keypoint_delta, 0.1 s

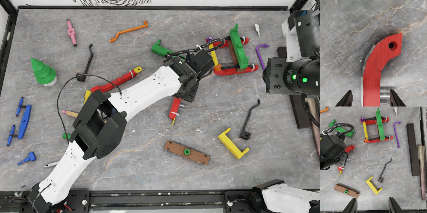R 253 485 260, 0 87 50, 100 0 1, 41. L 81 818 370, 6 97 25, 95 2 -30, 47. Camera 853, 2 93 36, 100 -2 0

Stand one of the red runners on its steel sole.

R500500500505500500496500500 L501514503490502500503500496
